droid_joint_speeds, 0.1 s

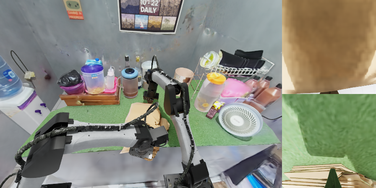R joints 13 145 133 -83 -5 29, 453 -190 42, -10 6 -99, -27 -96 -3, 0. L joints -75 125 98 -58 -8 -58, 132 -107 43, 15 -4 -99, -30 -95 0, 0. Camera -83 -65 637, 73 -8 -67, -8 -100 4

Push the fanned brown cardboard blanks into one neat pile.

[0.01, -0.05, -0.08, 0.01, -0.01, 0.01, 1.00, 0.00, -0.01, -0.02, 0.01, 0.00, 0.00, 1.00]
